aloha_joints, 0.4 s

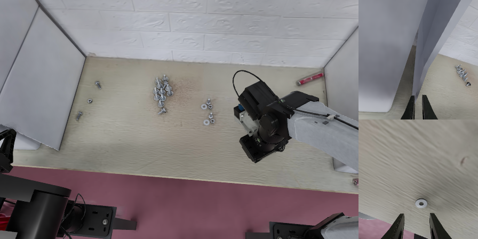R joints 34 92 55 -53 -1 1, 214 -163 37, -1 2 -100, 54 -84 -2, 36. L joints 86 63 38 -67 70 71, 167 443 170, 94 -7 -34, 5 -94 33, 12. Camera -4 1 703, 41 7 -91, 9 -100 -4
[1.504, 1.094, 0.666, -1.173, 1.227, 1.238, 0.13, 0.586, 1.602, 0.962, -0.932, -0.022, 0.017, 0.39]

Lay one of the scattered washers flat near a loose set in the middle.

[1.603, 1.090, 0.706, -1.441, 1.158, 1.640, 0.12, 0.579, 1.637, 0.900, -0.846, -0.001, 0.003, 0.38]
